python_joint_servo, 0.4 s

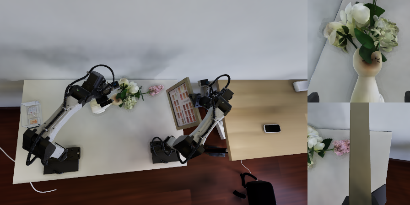R joints -45 82 85 -81 -39 -46, 266 -424 259, 56 33 -76, 18 -94 -28, 19. L joints -35 94 84 -50 16 31, 308 36 195, 23 -50 -84, -94 -34 -6, 93. Camera 4 -6 1158, 24 -21 -95, -8 -98 19
right.servo_j([-0.786, 1.435, 1.487, -1.408, -0.685, -0.797])
right.gripper.move(0.019)
left.servo_j([-0.613, 1.642, 1.461, -0.866, 0.275, 0.549])
left.gripper.move(0.093)

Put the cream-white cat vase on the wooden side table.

right.servo_j([-0.881, 1.341, 1.376, -1.249, -0.590, -0.525])
right.gripper.move(0.000)
left.servo_j([-0.688, 1.921, 1.723, -1.191, 0.115, 0.566])
left.gripper.move(0.094)
